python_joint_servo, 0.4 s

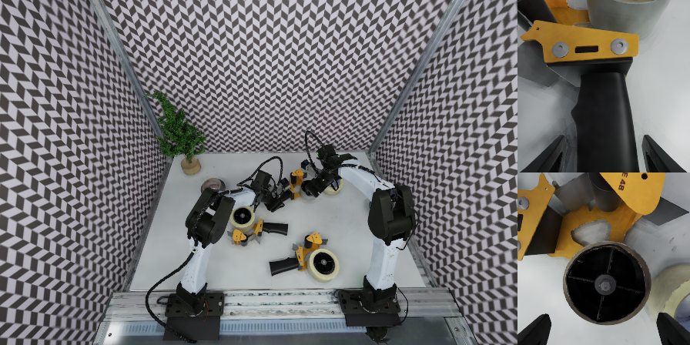R joints 14 115 95 -52 -7 -29, 436 -177 94, 24 18 -95, 69 -72 4, 92. L joints -31 122 78 -8 21 25, 413 -15 28, 29 -61 -74, -90 -44 1, 67. Camera -115 77 881, 63 0 -78, -1 -100 -1
right.servo_j([0.243, 2.015, 1.653, -0.913, -0.115, -0.506])
right.gripper.move(0.092)
left.servo_j([-0.542, 2.138, 1.363, -0.139, 0.373, 0.440])
left.gripper.move(0.067)

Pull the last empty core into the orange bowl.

right.servo_j([0.253, 2.078, 1.615, -0.793, -0.112, -0.502])
left.servo_j([-0.553, 2.138, 1.343, -0.095, 0.356, 0.426])
left.gripper.move(0.066)
